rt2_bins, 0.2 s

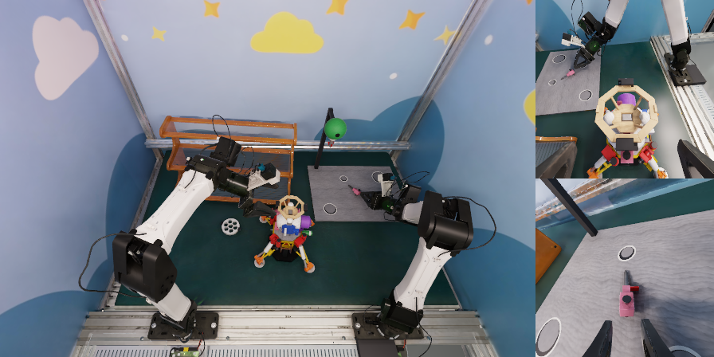R 474 -355 46, 75 48 -46, 30 -86 -41, 25. L 273 45 294, -7 -87 -49, -100 9 -2, 92. Camera -138 74 882, 64 -2 -77, 0 -100 2

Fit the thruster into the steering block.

0 128 128 128 128 128 128 184 128 128 128 128 128 128 0
